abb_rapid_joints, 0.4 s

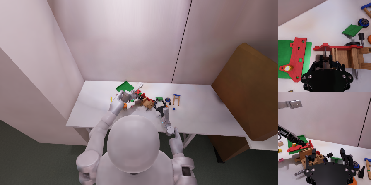R joints 0 17 -13 -98 13 -4 3, 558 -166 130, 95 29 13, 28 -96 6, 69. L joints -58 9 46 -59 -36 55 -10, 660 -5 91, 57 -44 -69, -61 -79 0, 18. Camera -122 -31 1109, 63 4 -78, 4 -100 -1
T_ROB_R: MoveAbsJ [-0.4,16.9,-12.8,-98.0,12.5,-3.7,2.7], vmax, fine, tool0;
T_ROB_R: g_MoveTo 69.4;
T_ROB_L: MoveAbsJ [-58.5,9.1,46.1,-59.2,-35.9,55.1,-10.4], vmax, fine, tool0;
T_ROB_L: g_MoveTo 17.5;

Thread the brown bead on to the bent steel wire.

T_ROB_L: MoveAbsJ [-58.7,9.1,46.3,-58.9,-35.9,55.4,-10.4], vmax, fine, tool0;
T_ROB_L: g_MoveTo 3.9;
